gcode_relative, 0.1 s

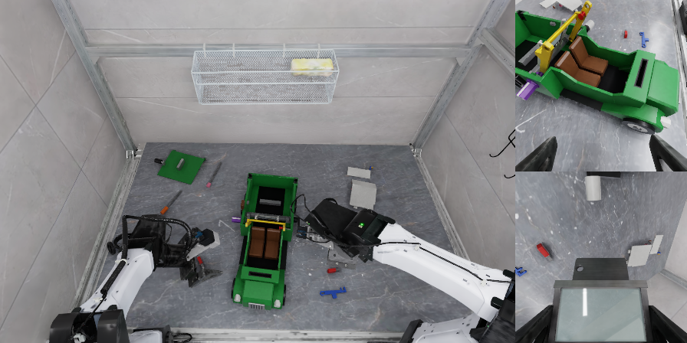R 252 -156 176, 50 -21 -84, 83 -16 53, 86. L 222 184 124, 21 -79 -57, -97 -26 -1, 89. Camera -111 65 899, 63 0 -78, 0 -100 0

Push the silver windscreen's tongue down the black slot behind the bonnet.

T1 G91 G1 X-2.4 Y9.7 Z1.1 A-1.4 B1.0 C3.7 S44.8
T2 G91 G1 X0.0 Y0.0 Z0.0 A0.0 B0.0 C0.0 S89.6
